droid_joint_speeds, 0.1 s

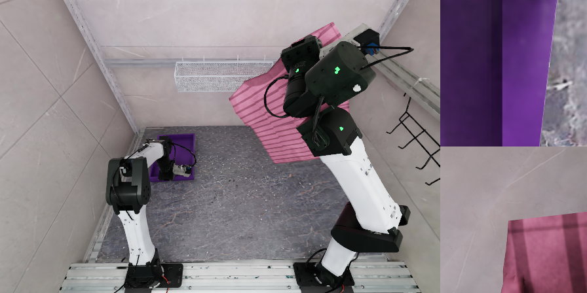R joints 45 107 144 -11 59 31, 381 -133 644, 93 -30 23, 0 -61 -80, 11. L joints 1 123 87 -56 -1 87, 392 311 17, -2 0 -100, -100 -6 2, 8. Camera -51 68 801, 64 0 -77, -1 -100 0

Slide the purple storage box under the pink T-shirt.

[0.00, 0.03, 0.07, -0.06, 0.00, -0.01, 1.00, 0.00, 0.00, 0.00, 0.00, 0.00, 0.00, 1.00]
